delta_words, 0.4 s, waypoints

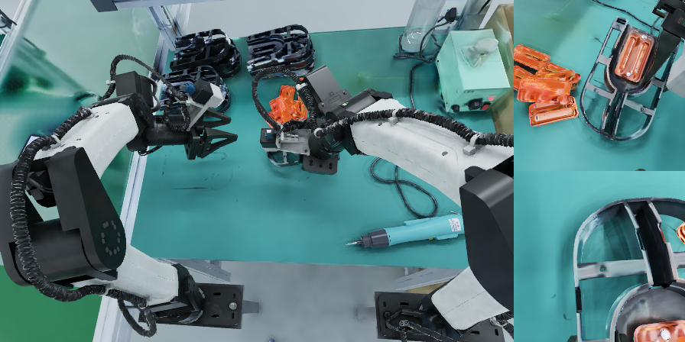R 15 635 296, -33 93 18, 13 -14 98, 21. L -138 571 339, 84 48 23, 32 -11 -94, 44. Camera 702, -13 91 39, 99 14 0

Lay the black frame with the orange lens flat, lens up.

R right 22 down 30 near 36 tipnear 9 cw 1 tipright 5 close 21 L left 2 up 5 away 5 tipaway 4 cw 2 tipleft 3 close 1
